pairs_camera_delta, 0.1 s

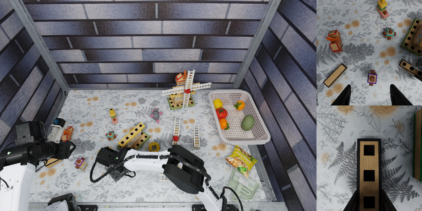R -184 311 846, -22 44 87, 71 -54 45, 31. L -383 168 732, 10 10 99, 98 13 -11, 58. Camera 874, 0 -64 -77

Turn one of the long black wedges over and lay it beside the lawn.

R: position x=+0 y=+0 z=+0 rotation rx=+0.1 ry=+0.0 rz=+0.0 grip=-31 | L: position x=+0 y=+0 z=+0 rotation rx=+0.0 ry=+0.1 rz=+0.0 grip=-1
